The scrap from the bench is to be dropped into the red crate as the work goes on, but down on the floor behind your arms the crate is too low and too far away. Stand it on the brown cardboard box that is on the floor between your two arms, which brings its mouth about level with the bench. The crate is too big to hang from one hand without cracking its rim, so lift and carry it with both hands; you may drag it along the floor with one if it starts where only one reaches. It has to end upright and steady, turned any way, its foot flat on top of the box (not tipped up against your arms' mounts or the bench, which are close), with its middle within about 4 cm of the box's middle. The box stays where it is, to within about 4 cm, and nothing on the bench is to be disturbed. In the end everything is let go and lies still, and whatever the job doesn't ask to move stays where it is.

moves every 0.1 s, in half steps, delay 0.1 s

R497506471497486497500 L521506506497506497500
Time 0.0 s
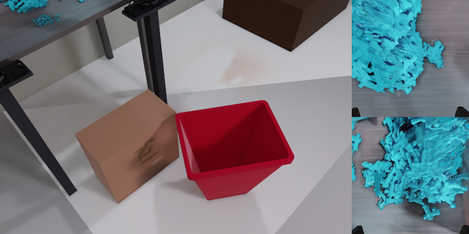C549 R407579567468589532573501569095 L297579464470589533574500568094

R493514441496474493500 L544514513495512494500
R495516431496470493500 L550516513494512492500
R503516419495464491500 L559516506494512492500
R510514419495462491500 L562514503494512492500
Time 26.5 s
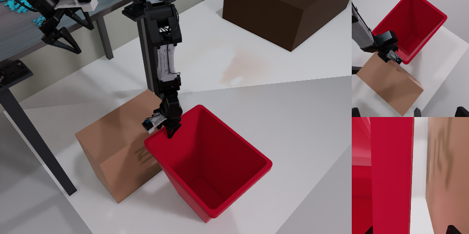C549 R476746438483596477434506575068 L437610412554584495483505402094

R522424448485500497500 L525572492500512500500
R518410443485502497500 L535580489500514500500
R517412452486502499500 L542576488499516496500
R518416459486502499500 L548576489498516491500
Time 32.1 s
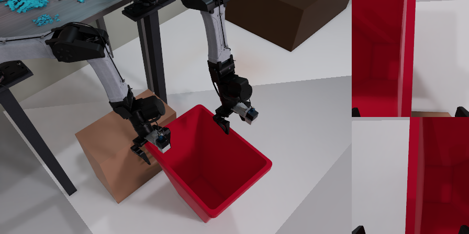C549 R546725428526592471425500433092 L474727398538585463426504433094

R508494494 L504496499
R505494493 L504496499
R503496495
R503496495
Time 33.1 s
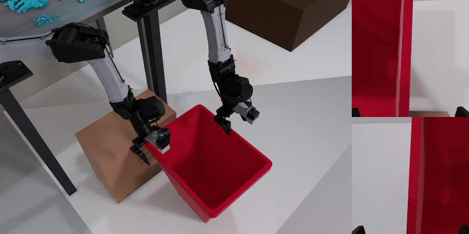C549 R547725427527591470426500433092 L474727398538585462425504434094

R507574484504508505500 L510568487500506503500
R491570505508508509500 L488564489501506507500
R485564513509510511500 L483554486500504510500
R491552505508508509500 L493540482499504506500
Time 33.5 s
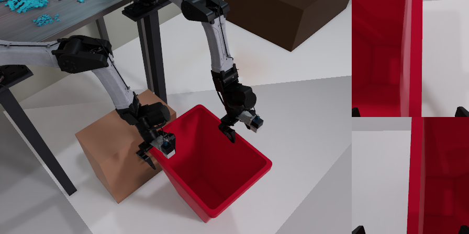C549 R551732422528590468425500433092 L477735397538584462424505435094

R499544493505508506500 L510530481
R495538494505508506500 L507528484
R487536503506508508500 L500528487
R484536508506508508500 L492528491
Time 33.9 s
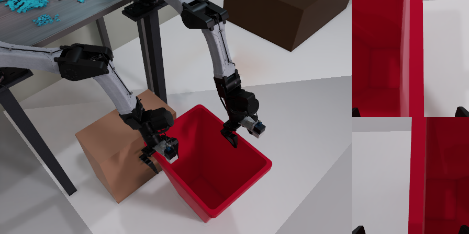C549 R554737419528590467425499434092 L481739395538584461423506436094

R484536508506506508500 L491526492
R485534507508506506500 L491526492
R487532506506506508500 L495524491
R487528506505506506500 L494522492
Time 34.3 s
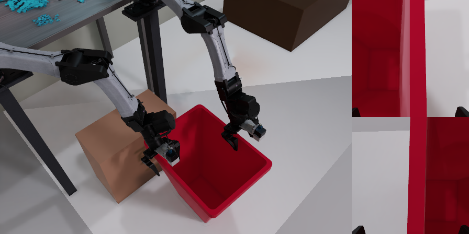C549 R554740418528590467424499435092 L482741394538584461423505437094

R482524510506506508500 L489520493
R480522514508506506500 L486516496
R480518514507506505500 L487514497
R482516512505506506500 L489512499
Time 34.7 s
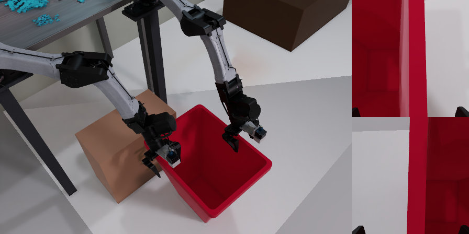C549 R555741418527590467424499435092 L482742393537584461422505437094

R483516511505506506500 L489512499
R483516511505506506500 L489512499
R485516510504506505500 L490510498
R488512507 L493508498
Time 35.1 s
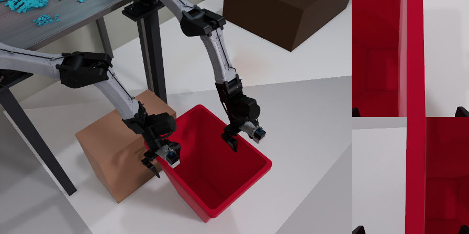C549 R554742418525591468423499436092 L481743393537584461423504437094

R493506504 L497504500
hold
hold
L504498502
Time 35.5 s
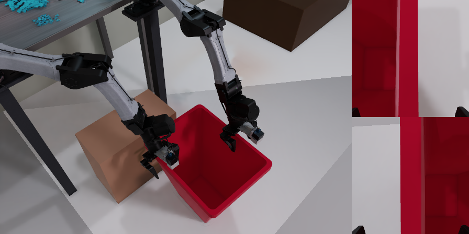C549 R553743419524592468422498437092 L480744392536585461423503436094

hold
hold
hold
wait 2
R503496497
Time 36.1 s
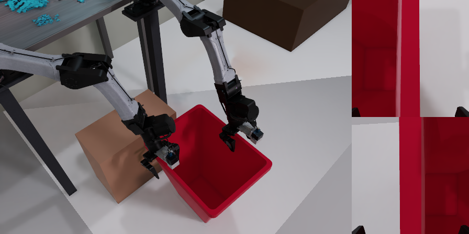C549 R552744420523592469422498437092 L481744392536584461423503436094

R503496497
R505496496499500498460 L498500501502500499460
R505496496499500498460 L498500501502500499460
R505494496499500498460 L498500501502500499460
R505494496499500498460 L500500500500502500460
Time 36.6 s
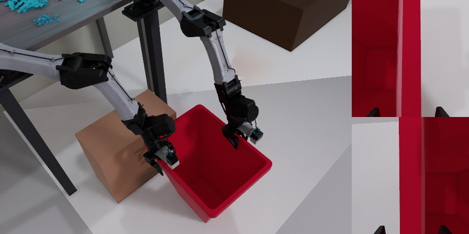C549 R552744420523592469422498437048 L481744393536585461423503436050

R505496496499500498460 L500500500500502500460
R505496496499500498476 L499500498500502500474
R506496498500498497480 L500500500500502500482
R506496498500498497480 L500500500500500500482
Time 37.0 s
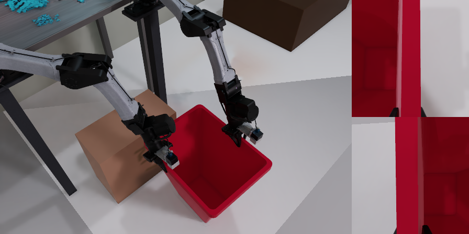C549 R552744419523592468422497437021 L481744393536585461423503436019

R506496498500498497480 L500500500500500500482
R506496498
R506496498
R512476490 L509480498500500497490
R517458483496498495490 L517462496499500496490
R519430479496498495490 L522436495499500493490
R524404472495498494490 L526410491
R525364464495500491490 L528370484496500495490
R537366454491502486490 L541376477492502494490
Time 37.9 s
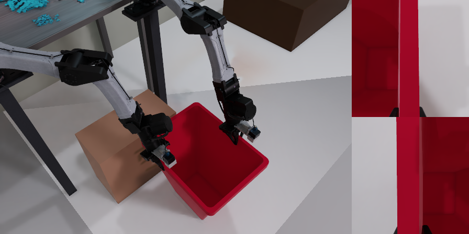C549 R548743423520594471424496435021 L478742395536587465424506436018

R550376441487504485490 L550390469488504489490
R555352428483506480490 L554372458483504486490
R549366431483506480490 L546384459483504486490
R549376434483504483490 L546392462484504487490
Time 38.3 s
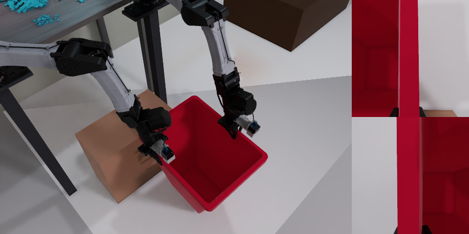C549 R548734423520594473424497435014 L477733395535588466423505436013

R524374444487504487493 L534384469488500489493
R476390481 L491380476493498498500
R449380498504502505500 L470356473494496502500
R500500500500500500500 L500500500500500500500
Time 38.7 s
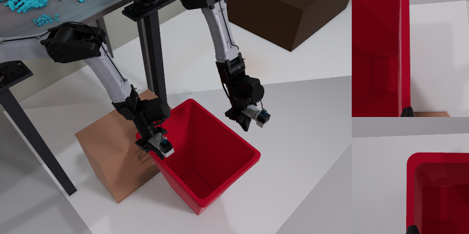C549 R552716418526591469424499435000 L475720391534586463423503437000

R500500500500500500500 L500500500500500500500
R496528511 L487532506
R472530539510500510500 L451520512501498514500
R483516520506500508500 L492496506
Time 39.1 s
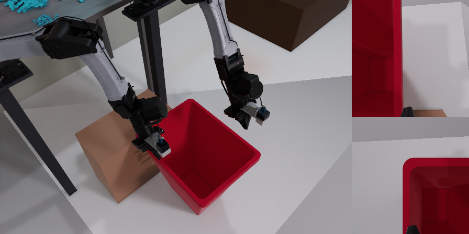C549 R552713416528590468423500436000 L473719390533587463422502437000

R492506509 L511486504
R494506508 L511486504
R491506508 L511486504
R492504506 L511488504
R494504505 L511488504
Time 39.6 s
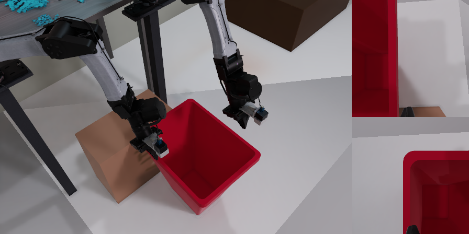C549 R551714418527591469423500436000 L472719390532587463422501437000

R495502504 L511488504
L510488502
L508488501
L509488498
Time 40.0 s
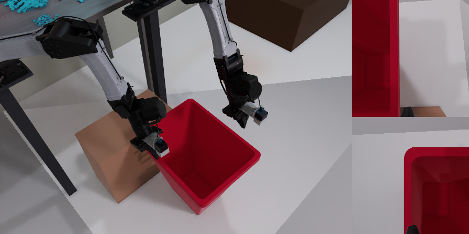C549 R551715419526592470424500435000 L473719390532587463423501437000

L507490499
L504494499
hold
hold
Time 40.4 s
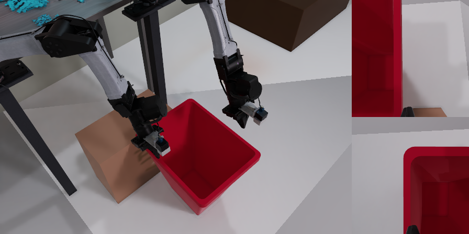C549 R550715418525592470424500436000 L474718390533587463423502437000

hold
R484512521501500502540 L485506526500500500540
R467522545504500505540 L472512551503500500540
R467520548505502506540 L472512554503500500540
R477504538501502502540 L478508558500502497540
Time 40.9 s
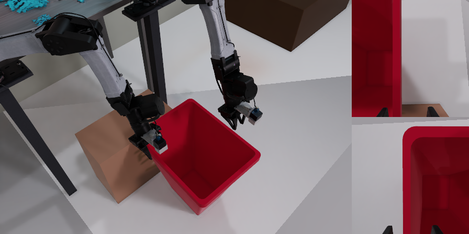C549 R545720425521594474424500436043 L470719395532588464424501436043

R496484517495502497540 L486502548501504494540
R496480514493502495526 L485500541501506494526
R504478502493502495510 L490498526498506494510
R508484494493502495500 L497504515498508494500
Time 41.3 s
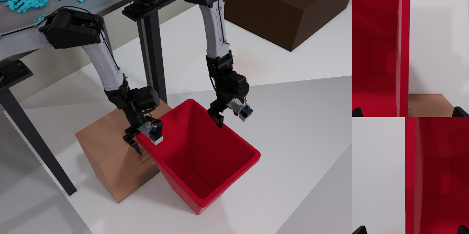C549 R539724434517596478424499435090 L466721405532589467425502434090

R513488487493502495500 L499508506498508494500
R510494490495504497500 L498512504499506496500
R505500496 L495518504497506497500
R503504500499502498500 L491522505
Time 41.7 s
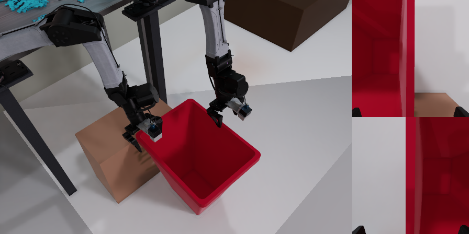C549 R539724435517596477424498435091 L466721407533588467424504435092

R500510503 L488526505
R496514508501502502500 L484530503
R495520509 L483534501
R493522511 L482536500
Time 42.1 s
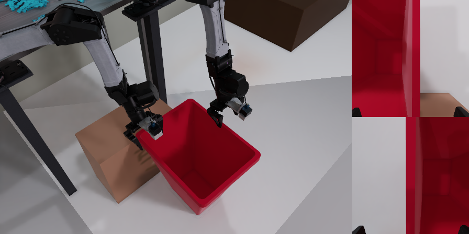C549 R539724434517596477424498435091 L467721409535588467424506435092

R493520511 L479536497497504505500
R492520509 L476536494497504505500
R492520509 L475534492497504505500
R493520511 L475534492497502505500
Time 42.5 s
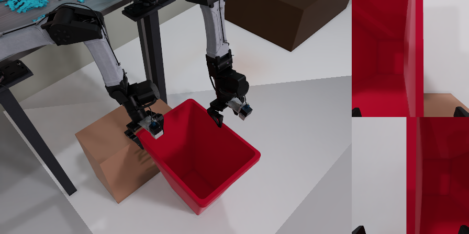C549 R539724435517596476424498435091 L468721410536587467424507435092

R492520509 L475536492497502505500
R492516509 L476530494497502505500
R497510505 L485518494
L499502496
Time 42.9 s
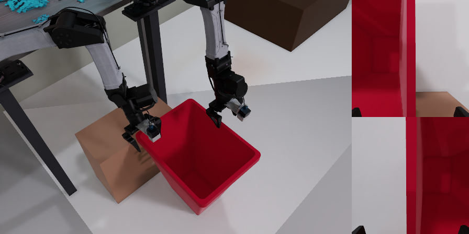C549 R538726436516596477423498436091 L464725409533588466423504436092

L506496498
L506496498
L504496499
hold
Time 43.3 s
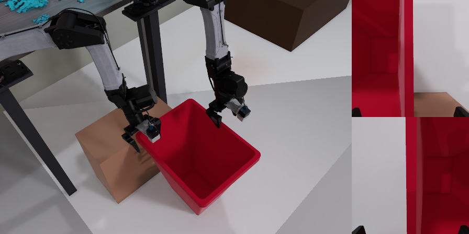C549 R538726436517596477423498436091 L464725409533588465423504436092

hold
R505526491 L507526489
R510550484500500497500 L512552480
R512566480 L510570474
R502550490 L491562476501500507500
R504534486502500499500 L492552478501498507500
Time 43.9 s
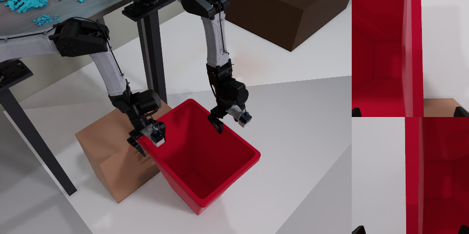C549 R540734433518595476423498436091 L468731407535587465423506437092

R507522481 L506538485501496504500
R514520476 L514534489503496503500
R509522482500500497500 L504534489502496506500
R501522492 L492536491502496509500
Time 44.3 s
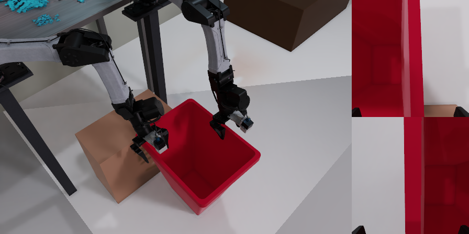C549 R543739430519595474423498436091 L472736404537586464422507438092

R496520495 L486534493503494510500
R498516494 L485534494503494510500
R501512492 L486532496503494510500
R502510490 L491530495502496509500
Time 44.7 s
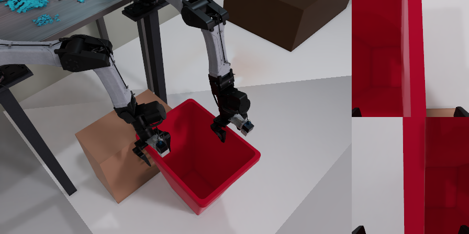C549 R544742429519595474423498436091 L473739403537586464422507438092

R501510494 L487528497502496509500
R496508498 L484524500503496510500
R493506501 L480520498503496510500
R493502501 L480518498503496510500
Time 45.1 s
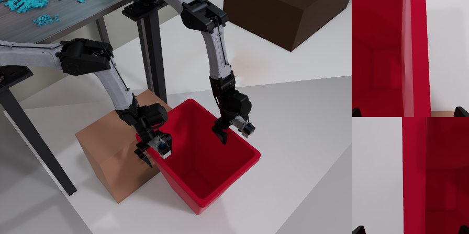C549 R545744428519595474423498436091 L474741402537585463422507438092

R494500499 L482516500504496507500
L483516501504494507500
L481516503504494507500
L483514501504496507500
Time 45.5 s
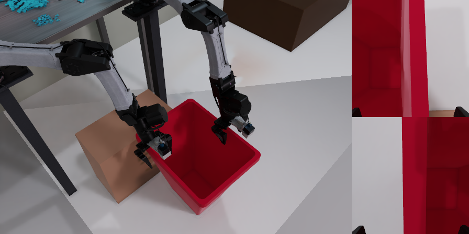C549 R544744429519595475423498436091 L474741402536586464422506437092

L486512501502498506500
L488508502
L494504502
hold
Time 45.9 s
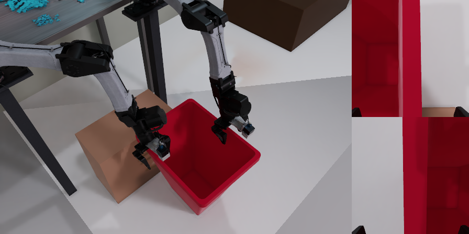C549 R544744429519595476423499436091 L472743402534587465423505436092

hold
hold
hold
R502500499497498500460 L500500500500500500460
R502500499497500500460 L500498500500500500460
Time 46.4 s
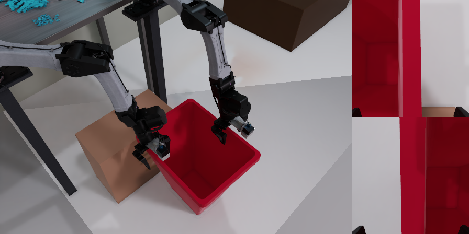C549 R544744429519595476423499436082 L472743402534587466423505436082

R502500499497500500460 L500498500500500500460
R502500499497500500460 L498500501500500500460
R502500499497500500460 L500498500500500500460
R503500500499500498476 L500498500500500500477
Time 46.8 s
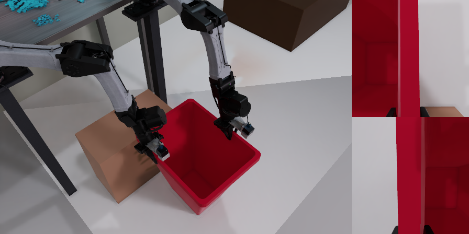C549 R544744428519595475423498436022 L472743402534587466423505436021

R501500502499500498480 L502498499500500500483
R501500502499500498480 L503498500500500500483
R501500502499500498480 L501498502500500500483
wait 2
R511484488 L515484493500500497490
R521470478496500495490 L527468488
R529450466496500495490 L539450481501500494490
R538432455495500494490 L549432475499500493490
R543404449495500494490 L552406465499500493490
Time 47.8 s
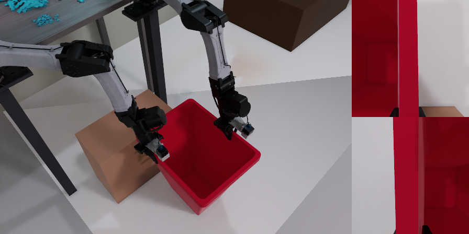C549 R543744428518595475423498436021 L472743402534588466423505436018

R548378439494502492490 L558380457496500493490
R553380438492502491490 L561386460494500489490
R561384436490504485490 L569400461490502485490
R561358429488504482490 L567380455488504482490
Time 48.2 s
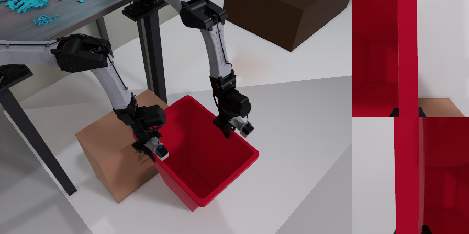C549 R541741428514597479425496434021 L470737401530591471424504435018

R556368436488504482490 L561390460488504482490
R555378438488504482490 L560398463489504483490
R558356432488504482490 L561378455488504482490
R554368437488504482490 L559390459488504482490
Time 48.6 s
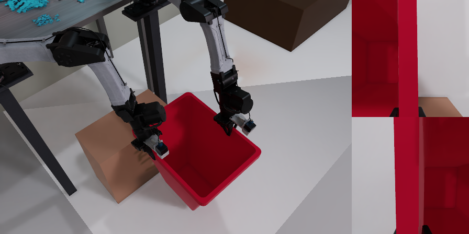C549 R542735427514597479425497434021 L471732399530591471424505435018

R554378440488504482490 L557398463488504482490
R546348439488504482490 L550372456486502483490
R541362443488504482490 L546384459486502483490
R543372446489504483490 L547392463487502485490
